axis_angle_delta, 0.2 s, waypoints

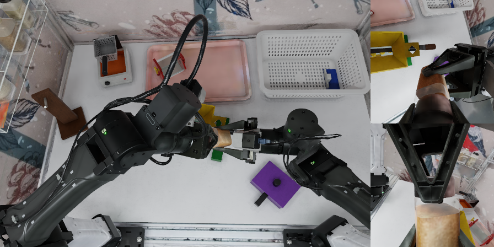R 217 -13 291, 10 99 -7, 93 -7 36, 40. L 200 15 337, 29 -52 -81, -32 -85 42, 41. Camera -11 7 905, 40 8 -91, 2 -100 -8

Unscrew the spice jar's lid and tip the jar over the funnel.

right position: 1.1 -0.3 0.7; rotation: 0.07 -0.78 -0.62 5.7; gripper: 0.0
left position: 0.7 -0.1 0.6; rotation: -0.38 0.46 0.80 23.1; gripper: 0.0
